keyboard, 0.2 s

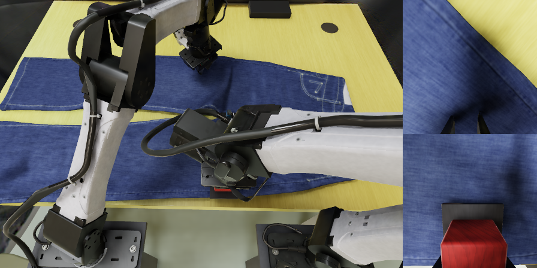R 49 504 200, 1 97 25, 100 0 -2, 43. L 4 524 545, 9 97 22, 77 -21 61, 21. Camera 558, 0 86 52, 100 0 0

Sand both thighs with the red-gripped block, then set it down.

R> d2 f2 w25 x43 L> x1
